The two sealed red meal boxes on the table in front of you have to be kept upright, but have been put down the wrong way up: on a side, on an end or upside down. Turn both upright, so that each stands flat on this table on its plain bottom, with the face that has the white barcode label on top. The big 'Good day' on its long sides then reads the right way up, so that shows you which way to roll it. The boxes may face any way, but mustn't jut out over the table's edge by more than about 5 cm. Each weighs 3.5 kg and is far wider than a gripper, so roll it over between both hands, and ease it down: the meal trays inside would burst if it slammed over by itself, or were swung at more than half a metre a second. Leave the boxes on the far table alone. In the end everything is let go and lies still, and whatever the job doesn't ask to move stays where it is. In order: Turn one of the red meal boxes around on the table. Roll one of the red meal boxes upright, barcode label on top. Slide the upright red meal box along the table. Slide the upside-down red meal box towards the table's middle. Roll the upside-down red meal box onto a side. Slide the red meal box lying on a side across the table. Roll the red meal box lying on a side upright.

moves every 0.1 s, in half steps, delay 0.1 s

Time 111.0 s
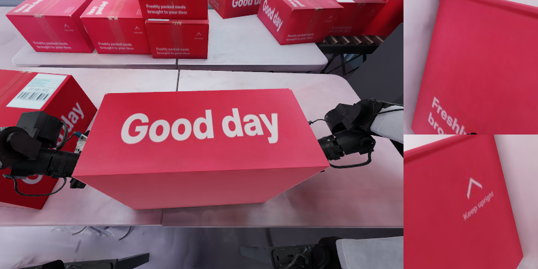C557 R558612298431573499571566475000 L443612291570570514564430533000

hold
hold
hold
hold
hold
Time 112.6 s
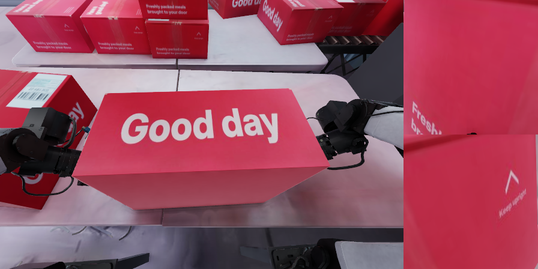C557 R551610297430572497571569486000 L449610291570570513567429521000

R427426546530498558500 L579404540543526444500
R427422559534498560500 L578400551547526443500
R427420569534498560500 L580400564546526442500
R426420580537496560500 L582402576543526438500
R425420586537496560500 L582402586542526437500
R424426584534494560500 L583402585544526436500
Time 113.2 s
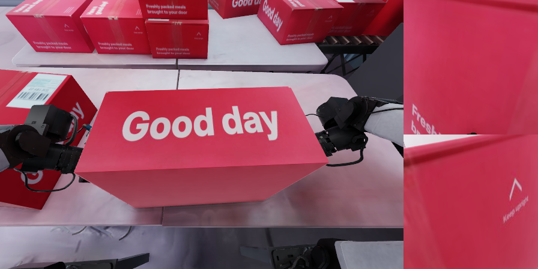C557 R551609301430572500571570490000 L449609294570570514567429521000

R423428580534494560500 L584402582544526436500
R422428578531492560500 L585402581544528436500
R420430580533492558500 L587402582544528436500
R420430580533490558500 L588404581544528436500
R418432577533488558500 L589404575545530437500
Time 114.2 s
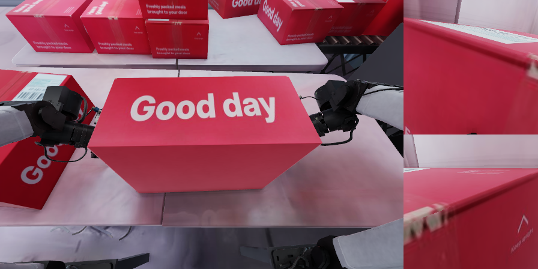C557 R552607318428569509569572498000 L450609311575564516561423520000

R411434571534482557500 L597408564546534442500
R409434568536482556500 L599408562546536442500
R407434567536480556500 L599410560547536443500
R405436566536480556500 L601410556547536443500
R405436566536478556500 L603412554547538446500
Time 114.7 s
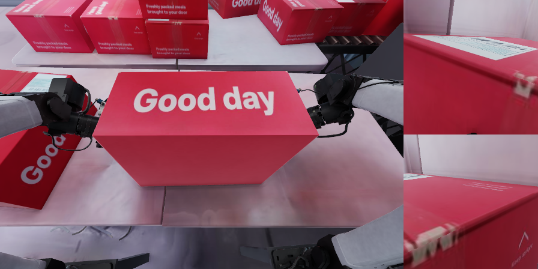C557 R553607326428568513568573503000 L450609319576562518559421517000

R500500500500500500500 L500500500500500500500
R500500500500500500500 L500500500500500500500
R495498496 L503500488
R493500501 L504502489
R493500501 L504504489
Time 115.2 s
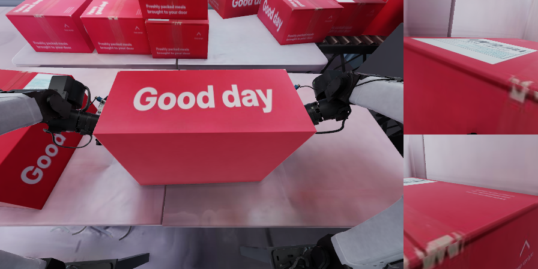C557 R552606329427567515568573505000 L449608321576562519560422517000

R493500501 L504504489
R499512508504500502500 L512512493501504492500
R502526516505502504500 L519520495503508485500
R483510518510498513500 L536500500510512477500
R465492517514494522500 L552478505517518469500
R445466517517488532500 L571454506525524463500
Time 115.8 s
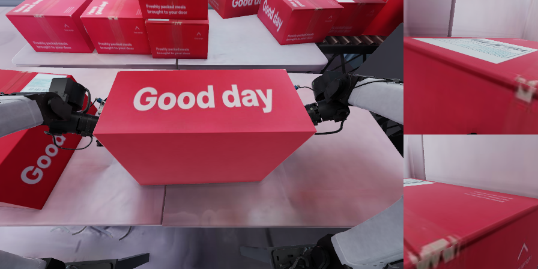C557 R552607329427566516568573506000 L449609320577561519559421516000

R424446516522482544500 L589432507533532454500
R416438519524480547500 L595424512536534452500
R409430523528478552500 L602416514540538447500
R410428531529478551500 L602416524541538448500
R411428541530476552500 L604416533542540447500
R408428548533476553500 L606416542545540447500
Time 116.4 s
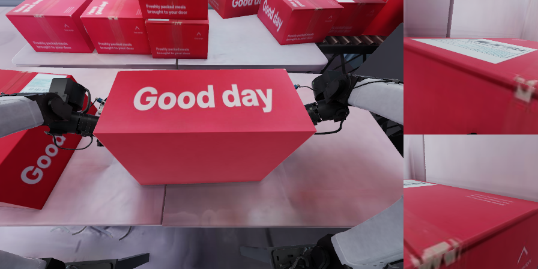C557 R552607330427566517568573507000 L450609321577560520558420515000

R406428552533476553500 L607416546546540449500
R404428549533474553500 L608416545546540449500
R403428548533474553500 L610416544548540450500
R402430546533472553500 L610416544548542450500
R399430546533472553500 L613416544549542452500
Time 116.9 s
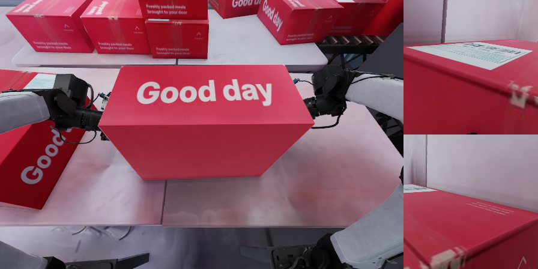C557 R553607337427565521568573512000 L450609327579558521557418511000

R397430544532470551500 L614418543548542455500
R395430544533468553500 L615418540548542455500
R393430542532468551500 L615418537550544456500
R392432541532468551500 L618420538550544456500
R391432539532466551500 L619420536551544458500
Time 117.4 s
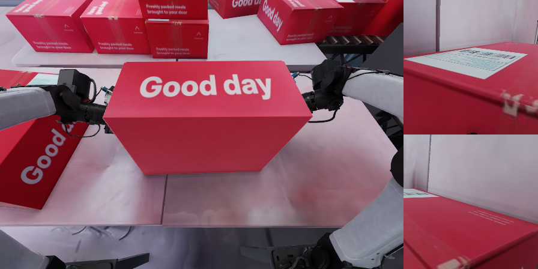C557 R553606344426563524567572516000 L451609333580555524555417506000

R389432536534466550500 L621420535551544458500
R387432534534464550500 L623422534551544461500
R386434533534464550500 L624422533551546461500
R385434534534462550500 L626424532550546464500
R383434532534462550500 L627424530550546464500
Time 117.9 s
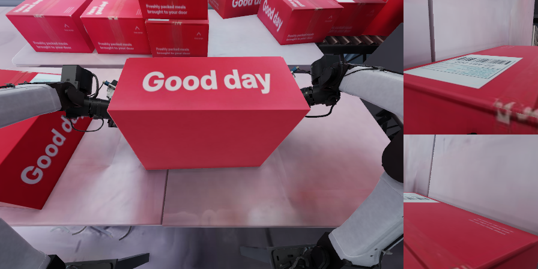C557 R554605350426562528567571521000 L451608340581552527554416499000

R379434530534462550500 L629426526551546465500
R378434529534460547500 L631426525551548465500
R377436527534460547500 L631426525553548467500
R375436528534460547500 L634428525553548467500
R374436527534458547500 L637428523554548468500
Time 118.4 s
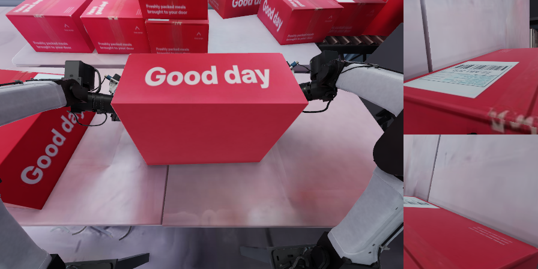C557 R554605356426559531567570526000 L452608346582550530554416493000

R371436526534458547500 L638430522554548471500
R370438525534456544500 L640430521554548471500
R368438522534456544500 L642430519552550472500
R365438516532456544500 L642432514552550472500
R371446504526458540500 L642432507550550474500
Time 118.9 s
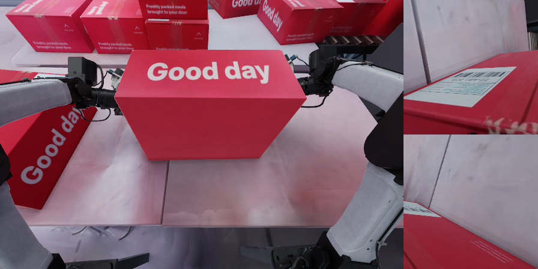C557 R553602365424554536565567537000 L453607353582547533554417485000

R386466477509462538500 L638434495545548473500
R391476468500464536500 L635434489540548474500
R392480465497464535500 L633436485538548473500
R394482461494464535500 L631436482536546475500
R394482461493464533500 L632436481535546473500
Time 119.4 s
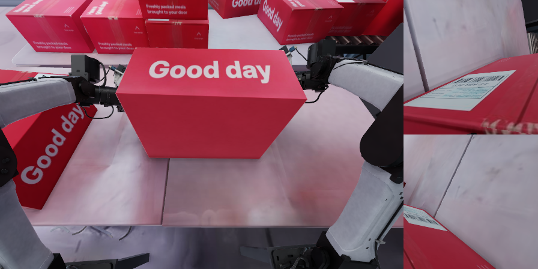C557 R551599369422549539563563546000 L454607355582546534554418480000

R394484461493464533500 L631436479535546473500
R395482460493464533500 L631436479535546473500
R395484460493464533500 L631436479535546473500
R395484460493466533500 L631436479535546473500
R395482460493466533500 L631436479535546473500
